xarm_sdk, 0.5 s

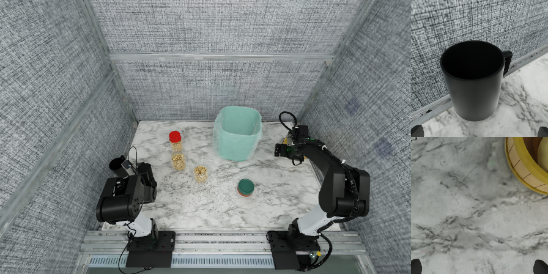R 387 -351 119, 44 -4 -90, -21 -98 -5, 92. L 298 466 89, 55 78 -30, 82 -58 -1, 93. Camera -121 71 876, 64 0 -77, 0 -100 0
right.set_servo_cartesian([386.9, -350.9, 119.0, -176.6, -26.0, -13.4])
right.set_gripper_position(839)
left.set_servo_cartesian([298.5, 465.7, 89.0, -178.4, -72.4, 53.2])
left.set_gripper_position(843)

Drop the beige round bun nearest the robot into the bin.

right.set_servo_cartesian([420.4, -411.0, 124.9, -176.7, -16.7, -28.8])
right.set_gripper_position(850)
left.set_servo_cartesian([298.3, 465.6, 88.8, -178.4, -72.3, 53.2])
left.set_gripper_position(850)
